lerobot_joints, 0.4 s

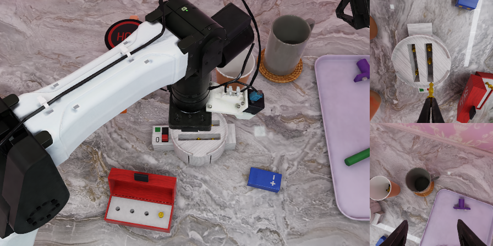R joints 2 101 105 -61 -10 -17, 438 -270 260, 52 18 -84, 33 -94 1, 64. L joints -45 123 116 -81 -1 46, 294 7 135, 3 0 -100, -100 3 -3, 3. Camera -5 1 723, 45 2 -89, 1 -100 -2
{"right_j1.pos": 1.5, "right_j2.pos": 101.1, "right_j3.pos": 104.6, "right_j4.pos": -61.1, "right_j5.pos": -10.0, "right_j6.pos": -16.7, "right_grip.pos": 68, "left_j1.pos": -45.3, "left_j2.pos": 123.4, "left_j3.pos": 115.9, "left_j4.pos": -81.5, "left_j5.pos": -0.6, "left_j6.pos": 46.2, "left_grip.pos": 4}

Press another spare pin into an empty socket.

{"right_j1.pos": 1.5, "right_j2.pos": 101.1, "right_j3.pos": 104.6, "right_j4.pos": -61.1, "right_j5.pos": -10.0, "right_j6.pos": -16.7, "right_grip.pos": 68, "left_j1.pos": -43.7, "left_j2.pos": 131.5, "left_j3.pos": 125.9, "left_j4.pos": -85.2, "left_j5.pos": 0.1, "left_j6.pos": 45.9, "left_grip.pos": 0}
